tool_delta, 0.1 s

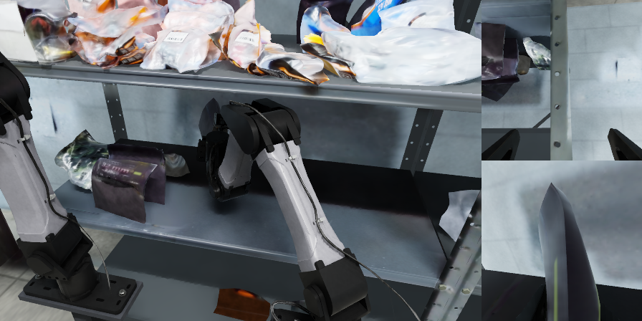R -76 426 861, -11 -6 99, 98 17 12, 35. L -547 301 575, 18 58 80, -97 -2 24, 92. Camera 531, 0 51 86, 100 0 0

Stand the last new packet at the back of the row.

R489470522537490504465 L500500500500500500500
